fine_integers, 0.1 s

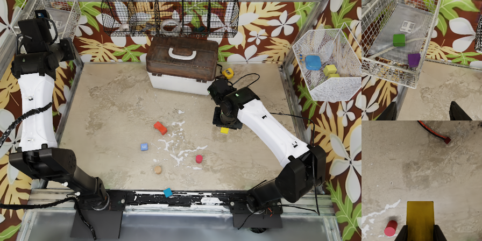R 269 -185 177, 25 -9 -97, -20 -98 4, 28. L 439 403 401, 81 29 -51, 28 -96 -10, 54. Camera -134 -34 925, 48 3 -87, 2 -100 -2
26935,-18498,17707,30403,-2937,3956,2792,43861,40299,40097,-25370,-2900,-14075,5380

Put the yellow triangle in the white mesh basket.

29595,-21476,21871,29463,-4180,6252,0,41008,37487,36278,-26973,-3191,-12664,5440
